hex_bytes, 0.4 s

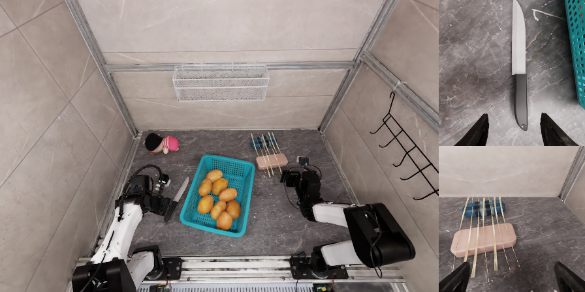R 334 754 508, 7 30 95, 100 -3 -6, 92. L -247 790 362, 16 90 41, 93 -1 -36, 54. Camera 883, -1 76 65, 100 1 0

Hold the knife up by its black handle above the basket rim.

8008008008008008000007BF83C8288017FD7F96B2
